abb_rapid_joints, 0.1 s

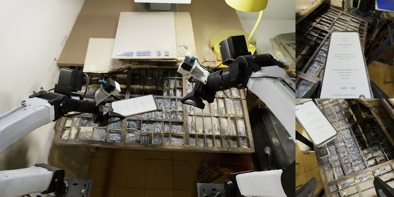R joints 11 79 69 -54 -33 -52, 293 -138 229, 26 61 -75, 94 -35 5, 91. L joints -14 71 39 -20 48 39, 248 96 171, 22 -83 -52, -96 -28 5, 77. Camera -104 -12 736, 58 1 -82, 3 -100 1
T_ROB_R: MoveAbsJ [10.8,78.6,69.0,-53.9,-33.3,-52.1], vmax, fine, tool0;
T_ROB_R: g_MoveTo 90.8;
T_ROB_L: MoveAbsJ [-14.0,70.6,39.0,-20.1,48.4,39.4], vmax, fine, tool0;
T_ROB_L: g_MoveTo 76.8;

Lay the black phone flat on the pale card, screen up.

T_ROB_R: MoveAbsJ [5.0,76.5,64.1,-55.4,-25.1,-44.2], vmax, fine, tool0;
T_ROB_R: g_MoveTo 72.1;
T_ROB_L: MoveAbsJ [-9.7,58.7,35.4,-18.2,43.6,29.8], vmax, fine, tool0;
T_ROB_L: g_MoveTo 66.4;
